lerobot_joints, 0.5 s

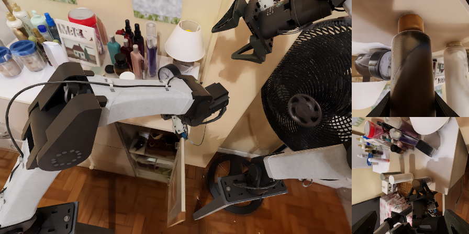R joints 2 73 91 -73 -31 33, 280 -212 320, 46 53 -72, -19 -73 -66, 91. L joints -69 132 108 -59 -55 99, 296 -76 105, 79 22 -57, -28 96 -1, 51. Camera -82 5 557, 55 -18 -82, -18 -98 9
{"right_j1.pos": 2.2, "right_j2.pos": 73.4, "right_j3.pos": 90.6, "right_j4.pos": -73.2, "right_j5.pos": -30.8, "right_j6.pos": 33.3, "right_grip.pos": 99, "left_j1.pos": -69.0, "left_j2.pos": 131.7, "left_j3.pos": 107.9, "left_j4.pos": -58.6, "left_j5.pos": -55.1, "left_j6.pos": 98.8, "left_grip.pos": 55}

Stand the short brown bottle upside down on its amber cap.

{"right_j1.pos": 2.2, "right_j2.pos": 73.4, "right_j3.pos": 90.6, "right_j4.pos": -73.2, "right_j5.pos": -30.8, "right_j6.pos": 33.3, "right_grip.pos": 100, "left_j1.pos": -68.9, "left_j2.pos": 131.9, "left_j3.pos": 107.6, "left_j4.pos": -58.7, "left_j5.pos": -54.4, "left_j6.pos": 98.9, "left_grip.pos": 97}
